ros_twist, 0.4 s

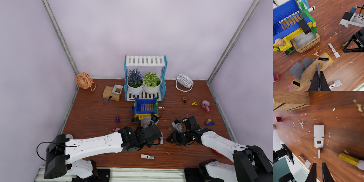R 180 -135 43, 9 70 -71, -6 -71 -70, 11. L 181 -9 173, 57 -34 -75, -58 -81 -6, 3. Camera -115 58 882, 64 0 -77, 0 -100 0

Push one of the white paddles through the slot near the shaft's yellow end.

right_twist: {linear: {x: 0.000, y: 0.000, z: 0.000}, angular: {x: 0.01, y: 0.02, z: -0.01}}
right_gripper: {position: 0.011}
left_twist: {linear: {x: 0.000, y: 0.000, z: 0.000}, angular: {x: 0.00, y: 0.00, z: 0.00}}
left_gripper: {position: 0.000}
